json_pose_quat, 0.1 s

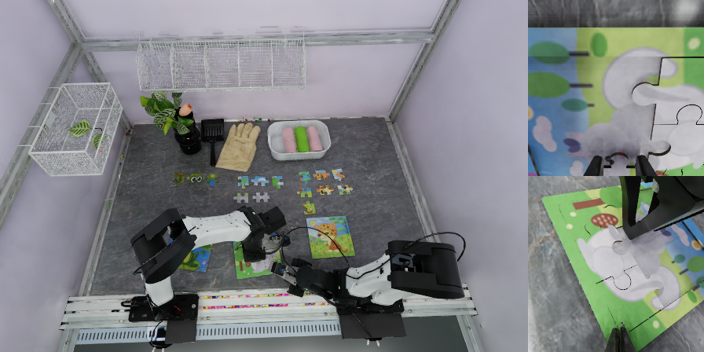R 98 -45 19, 43 67 -60, 90 -36 24, 0. L 159 37 19, 0 -1 -100, -99 -12 0, 23. Camera -144 12 970, 53 -1 -85, -3 -100 0
{"right": {"position": [0.098, -0.045, 0.019], "rotation": [0.153, -0.711, -0.544, -0.418], "gripper": 0.000}, "left": {"position": [0.159, 0.037, 0.019], "rotation": [0.003, 0.748, -0.664, 0.005], "gripper": 0.023}}

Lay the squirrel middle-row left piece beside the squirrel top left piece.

{"left": {"position": [0.159, 0.039, 0.014], "rotation": [-0.003, 0.748, -0.663, -0.002]}}
